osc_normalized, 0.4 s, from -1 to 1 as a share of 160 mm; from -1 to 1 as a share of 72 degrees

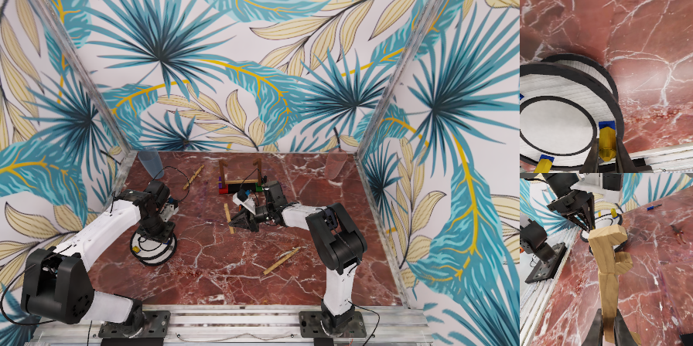R 298 20 120, -15 94 -30, 93 3 -36, 11. L 239 252 112, 1 0 -100, -29 -96 0, 15. Camera -110 -60 911, 63 -2 -78, 0 -100 2

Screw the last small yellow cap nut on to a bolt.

[0.000, 0.000, 0.000, 0.000, 0.000, 0.000, 1.00, -0.001, -0.002, -0.016, 0.006, 0.000, -0.637, 1.00]
